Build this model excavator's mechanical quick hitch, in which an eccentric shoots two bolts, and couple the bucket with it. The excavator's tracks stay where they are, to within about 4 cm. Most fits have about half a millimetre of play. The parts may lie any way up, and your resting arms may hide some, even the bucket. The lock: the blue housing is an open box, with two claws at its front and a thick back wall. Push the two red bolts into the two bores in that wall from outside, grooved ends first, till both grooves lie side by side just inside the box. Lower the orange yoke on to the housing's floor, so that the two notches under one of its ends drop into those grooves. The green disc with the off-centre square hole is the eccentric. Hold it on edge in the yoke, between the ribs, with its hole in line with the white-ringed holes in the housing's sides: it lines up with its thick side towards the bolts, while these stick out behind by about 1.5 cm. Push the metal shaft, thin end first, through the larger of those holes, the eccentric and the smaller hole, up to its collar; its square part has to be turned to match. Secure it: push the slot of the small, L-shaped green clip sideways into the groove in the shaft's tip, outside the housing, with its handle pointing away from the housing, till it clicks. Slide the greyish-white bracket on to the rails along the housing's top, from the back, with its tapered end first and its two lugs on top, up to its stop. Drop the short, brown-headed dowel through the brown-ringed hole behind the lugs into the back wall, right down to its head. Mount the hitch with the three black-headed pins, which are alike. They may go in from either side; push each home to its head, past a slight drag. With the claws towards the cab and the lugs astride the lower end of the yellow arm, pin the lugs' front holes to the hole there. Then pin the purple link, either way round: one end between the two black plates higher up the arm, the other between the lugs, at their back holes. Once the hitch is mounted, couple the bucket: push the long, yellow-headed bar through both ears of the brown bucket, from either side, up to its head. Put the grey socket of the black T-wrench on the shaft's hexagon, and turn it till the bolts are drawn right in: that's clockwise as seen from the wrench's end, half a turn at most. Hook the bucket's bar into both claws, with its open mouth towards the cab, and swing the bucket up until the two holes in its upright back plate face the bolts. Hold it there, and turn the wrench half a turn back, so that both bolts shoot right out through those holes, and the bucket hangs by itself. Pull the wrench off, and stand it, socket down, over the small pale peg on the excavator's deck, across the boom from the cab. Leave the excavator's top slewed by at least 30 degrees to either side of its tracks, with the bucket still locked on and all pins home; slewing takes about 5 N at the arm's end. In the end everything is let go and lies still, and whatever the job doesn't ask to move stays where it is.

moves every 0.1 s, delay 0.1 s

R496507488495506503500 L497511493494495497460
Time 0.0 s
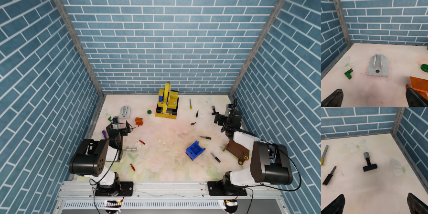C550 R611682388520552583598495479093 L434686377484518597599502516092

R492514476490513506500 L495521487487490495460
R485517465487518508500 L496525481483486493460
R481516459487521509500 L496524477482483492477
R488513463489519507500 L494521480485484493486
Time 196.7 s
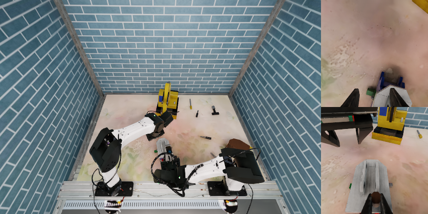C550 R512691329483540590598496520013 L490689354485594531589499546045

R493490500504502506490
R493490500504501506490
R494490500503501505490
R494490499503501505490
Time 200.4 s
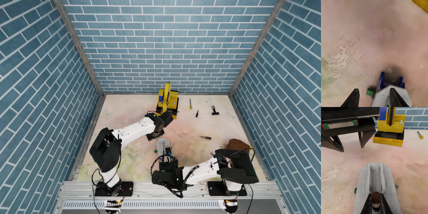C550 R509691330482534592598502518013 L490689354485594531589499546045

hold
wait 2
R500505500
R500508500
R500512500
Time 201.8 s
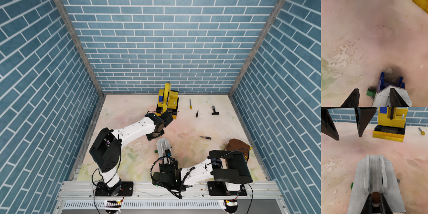C550 R510697329483536592598500519013 L490689354485594531589499546045

R500509498497499498490
R500510498497499499490
R500509498497499499490
R500509498497499499490
R500509498496499499490
R500509498496499499490
R500509498496499499490
R500509498497498498490
R500508498497498498490
R500508498497498498490
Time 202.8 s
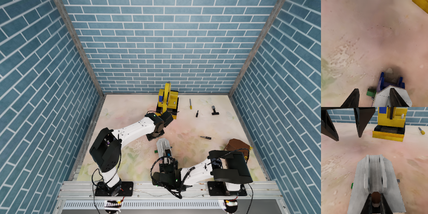C550 R510697329483536592598501518013 L490689354485594531589499546045

R500508498497498498490
R500508498497498498490
R500508498497498498490
R500508498497498498490
R500508498497498498490
R500508498497498498490
R500508498497498498490
R500504500498499499490
R500499501499500500490
R500497501
R500496502499500501490
R501496502499500501514
R502497502499500500514
R505495498499501499512
R507491495
R510483488501502499500
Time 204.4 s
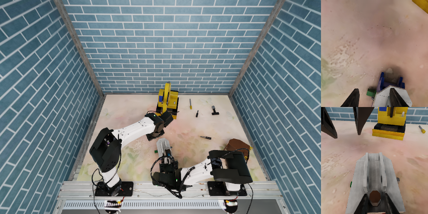C550 R510698329483538591598500518026 L490689354485594531589499546045

R513476482501502497500
R509469478502500499500
R505463480503500502500
R504463492502503506500
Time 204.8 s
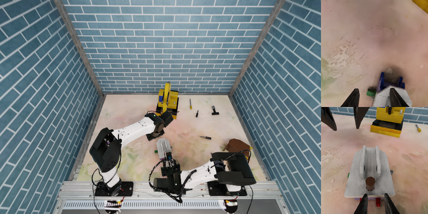C550 R513697323485542590598494519026 L490689354485594531589499546045

R503464501501505508500
R513471514499508508500
R523476524497510507500
R520478523498509507500
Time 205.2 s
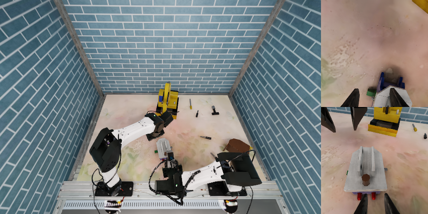C550 R516694322488545589599494516026 L490689354485594531589499546045

R522482528499509506500
R520485530499508506500
R520486533499507506500
R518483538501507507508
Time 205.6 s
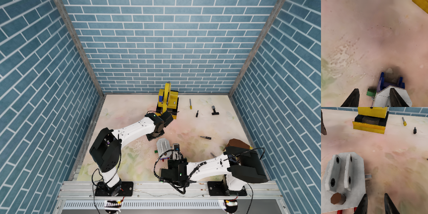C550 R526694331498551586600494505026 L490689354485594531589499546045

R514483539502505508509
R513484541503504508505
R505482531504502507500
R503481532505502508500
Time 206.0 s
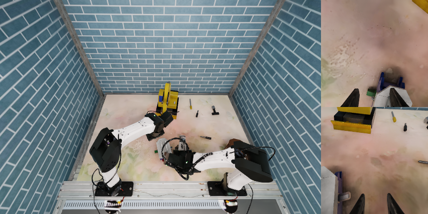C550 R535696342506556583600494496034 L490689354485594531589499546045

R504480535506502508500
R511482542506504508500
R508480536507503507500
R505479536508502507500 L499499500500499501500
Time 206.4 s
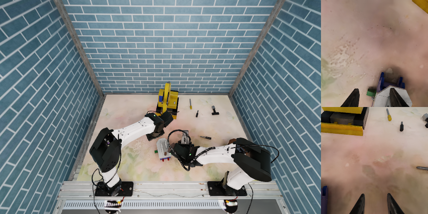C550 R541698351509558581600496492034 L490689354485594531589499546045

R507480538508503507500 L498499501
R512483544508504506500 L498499501501498502500
R510483538508504505500 L498499502
R509487536508503504500 L501494499505499502540
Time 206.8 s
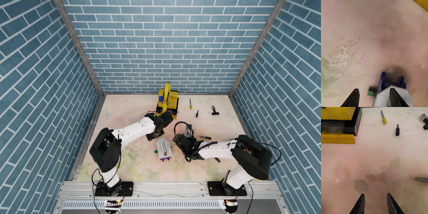C550 R546699361512559580599499487034 L490689354484594531589500546045

R510487538508503504500 L504489496508500503540
R515488544508505504500 L506485493511501504529
R513484539509505503500 L505485492510501504508
R509482541510504503500 L504484490512501504500
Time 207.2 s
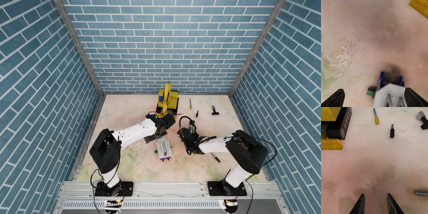C550 R553703370516561578598498482034 L492687353482591537589500545090

R508479545511504504500 L505483489513501505500
R511480551512505504500 L508482485515502505500
R510478544512505504500 L506484489513501504500
R510477544512504503500 L505488489513501503500
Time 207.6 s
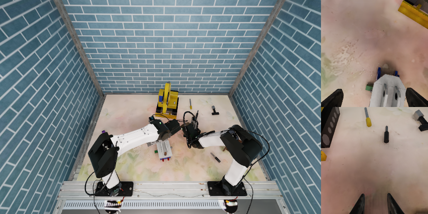C550 R559706379520562576597497477034 L495683348481586548591498541092

R511477546512504502500 L506490488514501504500
R515479552512505502500 L509491485515502504500
R513478544512504501500 L509492489513502502500
R514477543513504501500 L508497489513502502500
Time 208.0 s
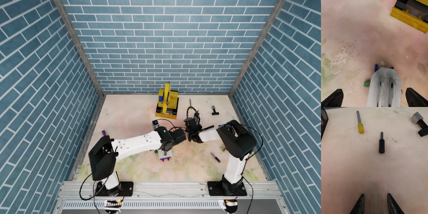C550 R565709388523562575596498472034 L499681343481579558593497536092

R515477545513504501500 L509502487515502503500
R517477550513505501500 L513503485516503503500
R517476546513505500500 L518511481517505503500
R513475538513504500500 L517520482518505504500
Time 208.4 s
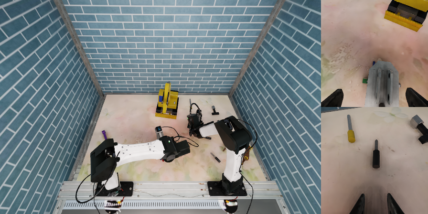C550 R571711398526561575595498468034 L503681337482571568595496530092

R508474530512503500500 L513523485516504505500
R504473524512502500500 L512522488514503504500
R502471521512502500500 L511516492513502502500
R501470519512502500500 L509515493512501502500
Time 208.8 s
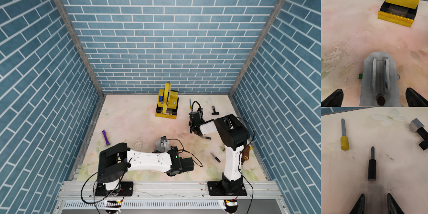C550 R574712402527560575594498467034 L507688331483561577597498524092

R500471518512502500500 L507514493510501502500
R501471517511502500500 L505512494509501502500
R501471517511502500500 L503509496507501502500
R501474515510503500500 L502508497506501502500
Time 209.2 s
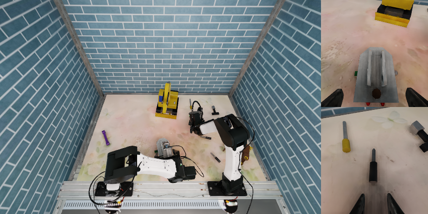C550 R573711403527559576595499468034 L509692328483555582598497522092

R503478511509503499500 L502509497505501503500
R503484506506503499500 L502510496505502504500
R503490502503502499500 L502511496504502504500
R502493501 L501509496504502504500
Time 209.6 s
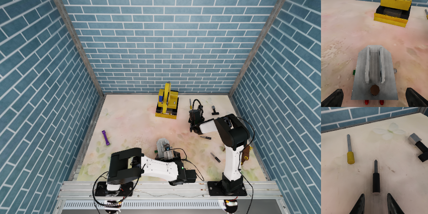C550 R573707406528553580594501466034 L510694327484552584598498521092

R500494501 L500507498503501503500
R500495501 L499505499503501503500
R499496500 L499504500503501503500
L499504500502501503500
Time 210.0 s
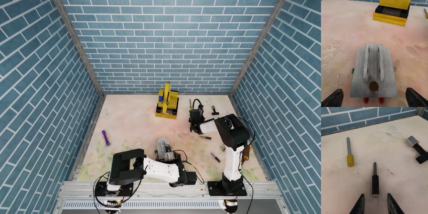C550 R574705407529552580594501465034 L511695326484551584598498520092

L498504500502501503500
R500503499 L498504499502501503500
R500503499 L499504499502501503500
R500502499 L499503500
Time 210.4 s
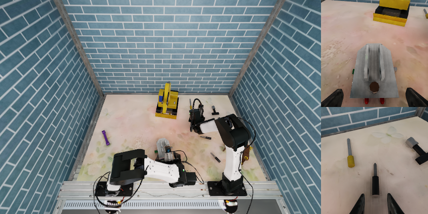C550 R574705407529552580594501465034 L510696326484550585598499520092

hold
hold
hold
hold
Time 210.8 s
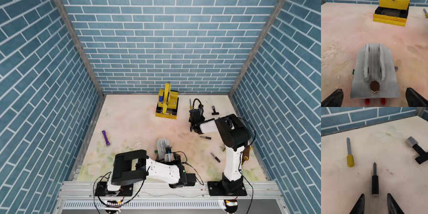C550 R574705406529552580594501465034 L510696326483549586598501519092

R500504503 L500501501
R501507507501500501500 L500502503
R503513511 L500504504499499499500
R504521514 L500505504
R504529512 L500505505
R503531510498498500500 L499506506
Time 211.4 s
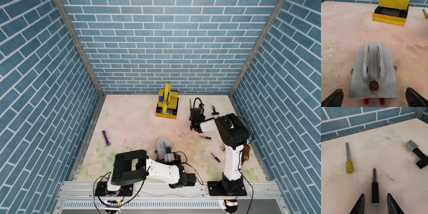C550 R576706410530550581593503463034 L511697326484549586598499519092

R500524507498497500500 L499507507
R498517506 L500508507
R497513504 L500511509
R497512502 L500512509
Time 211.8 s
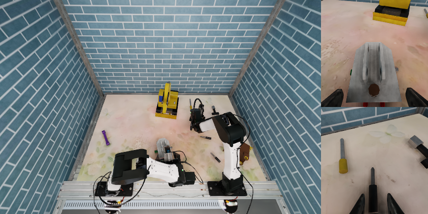C550 R577710412530551580593502464034 L510699328484549585598498520092

R497514501 L500510509
R498515500 L500508508
R498515500 L500507508
R498513499 L500508508
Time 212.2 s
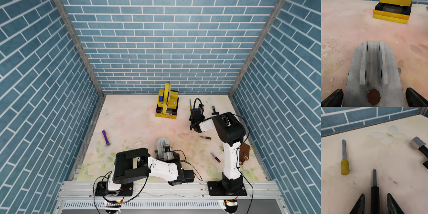C550 R576710412529551581593502464034 L510701330484550585598499520092

R499507499 L500507507
L500506506
L499505505
L499504505
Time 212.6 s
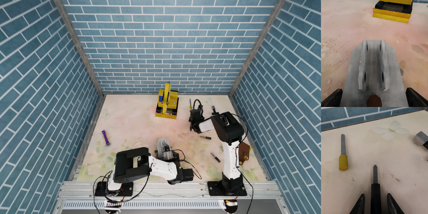C550 R576713412528552581594502466034 L510703331484550585598499520092

L499502504
L500501504
L500501503
L500501503
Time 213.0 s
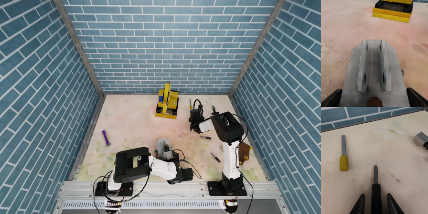C550 R576713412528552581594502466034 L509704332484550585598498519092

L499501503
L499501502
L500501501
hold
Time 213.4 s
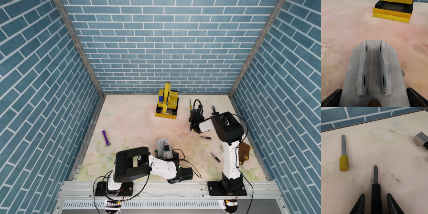C550 R576713412528552581594502466034 L509704332484550585598499519092

hold
hold
hold
hold
R501501499500501499472 L500499500500500499479
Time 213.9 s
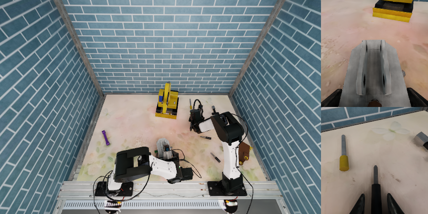C550 R576713412528552581594502466034 L509704332483550585598500519092

R500501499500501499472 L500499500500500499479
R500501499500501500487 L500499500500500500488
R500501500500501500494 L500499500500500500490
R501501500500501500494 L500499500500500500489
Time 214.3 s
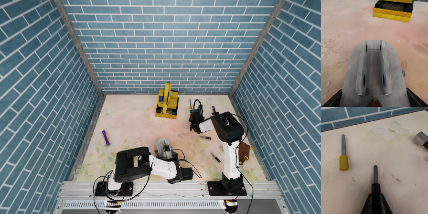C550 R576713412528552581594502466013 L509704332483550585598500519082

R500501500500501499494 L500499500500500500489
R498493499499498499490 L501490501500501501490
R496485498498496499490 L502481503499503503490
R489475496499489500490 L504472509499507502490
R481465494500482500490 L507463516499511501490
R473459491502475502490 L507458523500514498490
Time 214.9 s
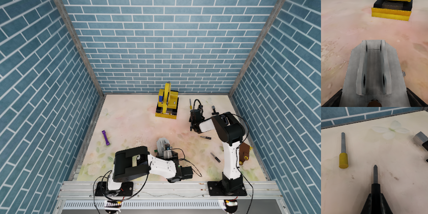C550 R576712411527554580595500469013 L509703333484552584599504516082

R468457491504471503490 L508454529502517497490
R466460489504468503490 L507454531502518496490
R465462488505467503490 L508454533502518496490
R466462487505468503490 L508452534503518495490
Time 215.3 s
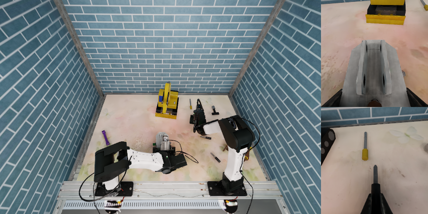C550 R569705405506555583600500492013 L505695341494556582600507503082

R467461487506468504490 L508450536504519493490
R473465492506475504490 L511456527505515492490
R473467489505474503490 L512455528506513491490
R472468486504473503490 L513453529506512489490
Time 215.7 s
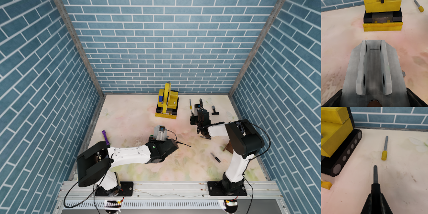C550 R562698402485554583599502516013 L501689350502560580599510490082

R470467480503470503490 L515453529507509488490
R469464479504468503490 L515449530509505486490
R468464477503467503490 L522450525510504485490
R468466475503466503490 L526449522511503483490
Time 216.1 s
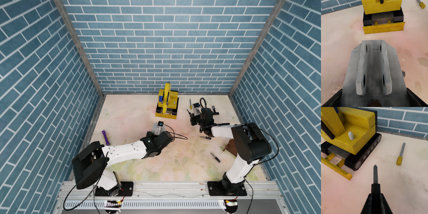C550 R556691397465553578592503539013 L498687355504563577598513484082

R468466474503466504490 L525452519511502483490
R468462476504466504490 L523456516511501484490
R468457477505466505490 L521458514511501484490
R468455476505466505490 L521458514511501484490
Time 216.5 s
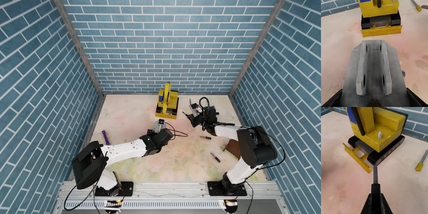C550 R550688391447554566580505560013 L499685357506563577598512482082

R470455475505467505490 L521458514511501484490
R471456474505467505490 L521458514511500484490
R471457473505468505490 L520459514511500485490
R473458473505469505490 L517464512510500486490
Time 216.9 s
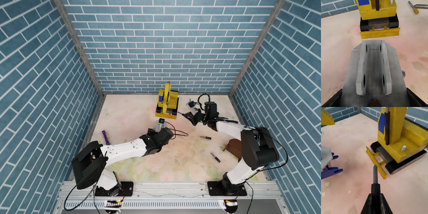C550 R542679386428551548558505581013 L501683358509562578598509482082

R478465477504475505490 L512474508508500489490
R480468478503477505490 L507486505505500493490
R482472479502479505490 L504495503503500497490
R483474481502480505490 L503499502
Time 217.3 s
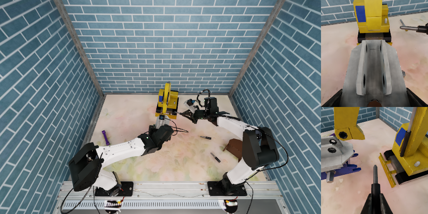C550 R537672383421549536543503590013 L504675360515555582598501482082

R486479484501484505490
R487483484500485504490
R487484484500486504490 L499503500
R486481486500486505490 L499503500
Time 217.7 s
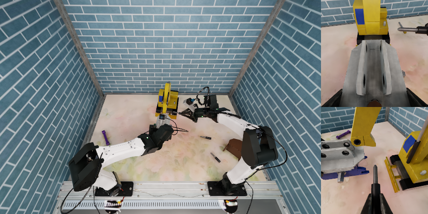C550 R535668381417548526531502595013 L505674360516554583598499482082

R485480485500486505490 L499503500
R487482486500488505490 L499503500
R488483487501489505490 L499503499
R488483488501490505490 L499503499
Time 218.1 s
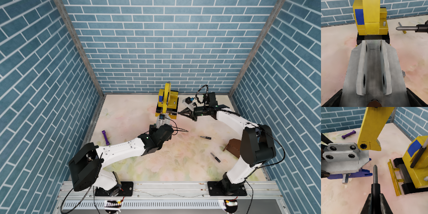C550 R533666380415548521525502597013 L505674360516554583598499482082

R489483490501491506490 L499503500
R490484490501492506490 L499503500
R491485490500493506490 L499503500
R491485491500494505490 L499503500
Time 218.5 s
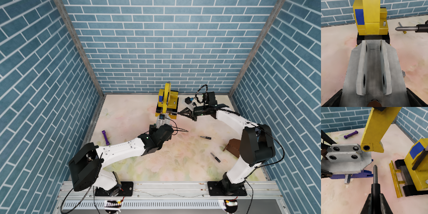C550 R533665380414548519522501598013 L505674360516554583598499482082

R492486491500494505490 L499503499
R492486491500494505490 L499503499
R493487492500494505490 L499503499
R495490494500496504490 L499502499
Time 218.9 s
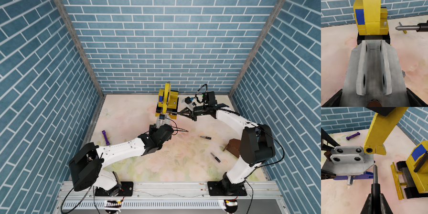C550 R532664378413547517520502598013 L505674360515554583598500482082

R497493496500497502490 L499502499
R499497498 L500502499
R500498499 L499502499
L499502500
